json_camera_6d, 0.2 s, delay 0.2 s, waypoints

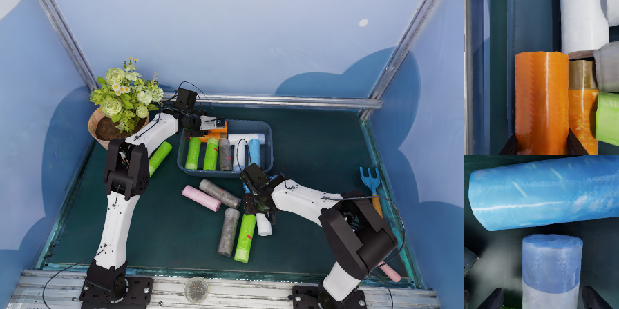R 94 175 897, -3 32 95, 99 -9 6, 71. L -93 -110 1045, 44 4 90, -2 100 -4, 38. Camera 870, -1 -57 -82
{"right": {"position": [0.094, 0.175, 0.897], "rotation": [-0.105, -0.941, 0.320, 0.994, -0.091, 0.059], "gripper": 0.071}, "left": {"position": [-0.093, -0.110, 1.045], "rotation": [0.897, 0.004, -0.442, -0.022, 0.999, -0.036], "gripper": 0.038}}

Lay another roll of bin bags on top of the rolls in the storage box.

{"right": {"position": [0.096, 0.173, 0.898], "rotation": [-0.091, -0.941, 0.327, 0.996, -0.081, 0.045], "gripper": 0.028}, "left": {"position": [-0.099, -0.117, 1.037], "rotation": [0.893, 0.028, -0.450, -0.036, 0.999, -0.010], "gripper": 0.047}}
